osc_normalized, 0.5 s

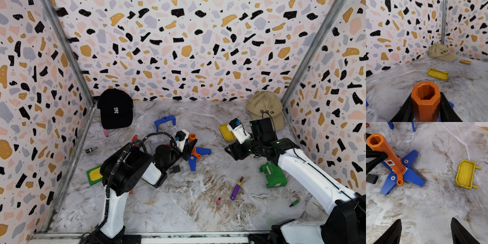R 328 -164 171, 53 38 -76, 59 -81 0, 63. L 391 3 134, 71 -70 3, -70 -71 1, 32. Camera -139 70 867, 65 -3 -76, -2 -100 3

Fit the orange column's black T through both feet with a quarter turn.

[0.000, 0.000, 0.000, 0.000, 0.000, 0.000, -0.37, 0.008, 0.013, -0.001, 0.013, 0.005, -0.514, 0.59]
